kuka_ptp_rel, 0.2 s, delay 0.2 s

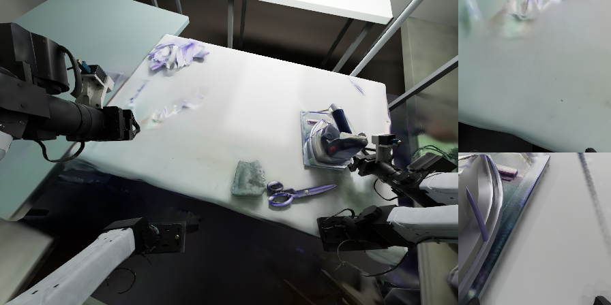R joints -50 92 13 26 -47 -44, 256 -418 15, 82 16 -54, 19 -98 -1, 78. L joints 6 67 67 -67 2 5, 258 329 214, 41 0 -91, 1 -100 0, 70. Camera 38 78 562, 39 -3 -92, -4 -100 2

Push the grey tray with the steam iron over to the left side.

R: PTP_REL {A1 1.88, A2 -1.46, A3 -0.86, A4 -5.19, A5 0.15, A6 0.49}
R: GRIP(79.9)
L: GRIP(70.2)
